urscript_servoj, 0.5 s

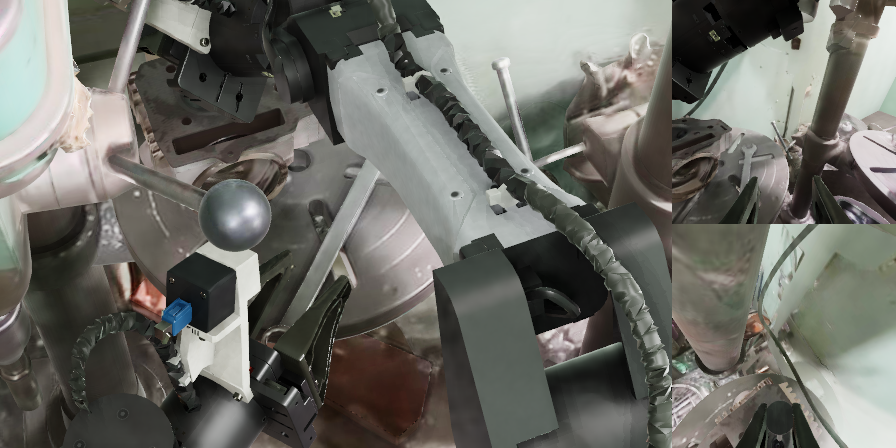R joints 20 115 94 -20 -28 -47, 491 24 635, 47 67 -58, 88 -32 35, 19. L joints -52 104 28 78 -19 -9, 310 -74 614, 83 -55 3, -55 -82 17, 40. Camera -115 -89 1386, 52 0 -86, -2 -100 -1
servoj([0.3413, 2.0087, 1.6440, -0.3447, -0.4868, -0.8170]) # right
rq_move(204) # right
servoj([-0.9135, 1.8216, 0.4950, 1.3625, -0.3286, -0.1598]) # left
rq_move(147) # left

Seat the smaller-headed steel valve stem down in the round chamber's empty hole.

servoj([0.3151, 2.0150, 1.5940, -0.2986, -0.5088, -0.8274]) # right
rq_move(255) # right
rq_move(145) # left
